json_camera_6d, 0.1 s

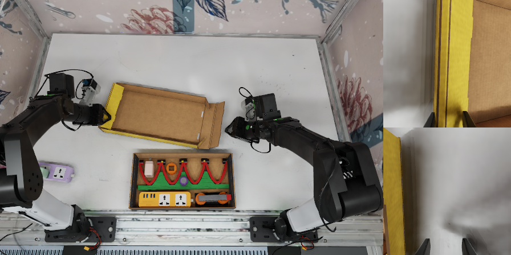R 137 13 892, -49 5 87, 84 28 46, 33. L -297 -34 880, 34 7 94, 94 -2 -34, 27. Camera 847, 2 -38 -92
{"right": {"position": [0.137, 0.013, 0.892], "rotation": [0.216, -0.959, 0.182, 0.842, 0.277, 0.463], "gripper": 0.033}, "left": {"position": [-0.297, -0.034, 0.880], "rotation": [0.009, -0.998, 0.069, 0.939, -0.015, -0.344], "gripper": 0.027}}

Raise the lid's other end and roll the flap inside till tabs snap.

{"right": {"position": [0.151, -0.016, 0.892], "rotation": [0.288, -0.954, 0.083, 0.850, 0.295, 0.437], "gripper": 0.033}, "left": {"position": [-0.297, -0.034, 0.880], "rotation": [0.009, -0.998, 0.068, 0.939, -0.015, -0.344], "gripper": 0.026}}
